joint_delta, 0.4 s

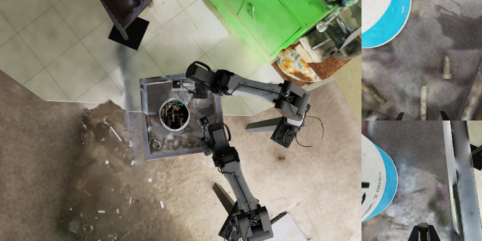R joints 8 110 76 -30 -12 -21, 447 -133 66, 41 26 -87, 52 -86 -1, 11. L joints -43 96 58 -31 -8 -7, 284 0 48, 35 -14 -93, -55 -83 -9, 36. Camera 377 57 1426, 3 -5 -100, -87 -49 0

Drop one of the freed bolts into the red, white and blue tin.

R511459622322525536489 L498502507508486496499
